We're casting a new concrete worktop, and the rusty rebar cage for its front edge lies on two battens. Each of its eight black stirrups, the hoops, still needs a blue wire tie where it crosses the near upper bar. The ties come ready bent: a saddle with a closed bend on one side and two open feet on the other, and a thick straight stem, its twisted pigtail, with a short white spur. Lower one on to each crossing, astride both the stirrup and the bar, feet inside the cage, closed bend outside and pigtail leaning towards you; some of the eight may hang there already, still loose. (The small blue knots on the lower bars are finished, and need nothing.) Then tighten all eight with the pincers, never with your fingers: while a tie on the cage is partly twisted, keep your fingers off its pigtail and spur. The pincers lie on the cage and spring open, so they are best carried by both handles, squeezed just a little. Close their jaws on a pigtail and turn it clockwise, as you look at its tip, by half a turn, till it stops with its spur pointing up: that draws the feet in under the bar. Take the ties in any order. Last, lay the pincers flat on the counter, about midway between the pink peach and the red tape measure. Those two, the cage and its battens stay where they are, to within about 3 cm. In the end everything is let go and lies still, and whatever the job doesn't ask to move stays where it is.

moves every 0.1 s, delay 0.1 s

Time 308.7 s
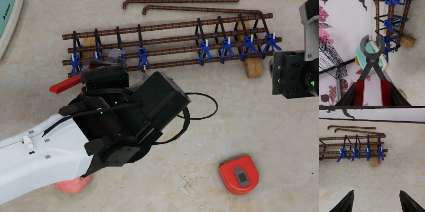C563 R557629339492570571599500512074 L470631335458537583513593465049

L501504500534470431500
L500504500534470430500
L500504500534470430500
L500504500534470430500
L500505500534470429500
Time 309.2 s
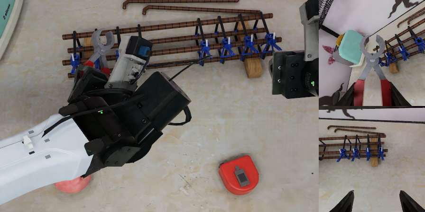C563 R557629339492570571599500512074 L471630335458537583582554517049

L500505500534470430500
L500505500534470430500
L499506499534470430500
L499506499533470430500
L499506499533470431500
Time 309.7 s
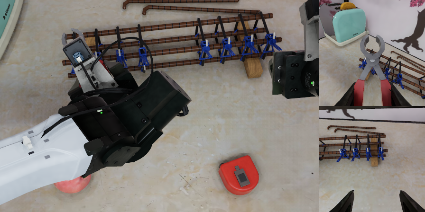C563 R557629339492570571599500512074 L471629336459537583576464553049

L511510499520481444500
L523513499508494458500
L534515499499505468500
L541516499495511473500
L544516499493514475500
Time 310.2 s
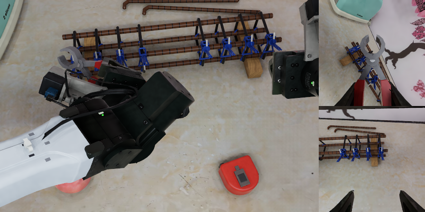C563 R557629339492570571599500512074 L477631335470544585538424552049

L546517499492516477500
L547517499491517477500
L548516499491518477500
L548517498491518478500
L547517498491518479500
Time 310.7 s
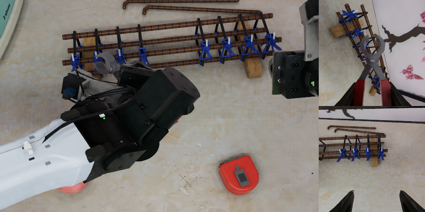C563 R557629339492570571599500512074 L491634336497554584525419553049

L537516497493515484500
L533517497493514486500
L530519498493512488500
L528519498494512489500
L526519498494511490500
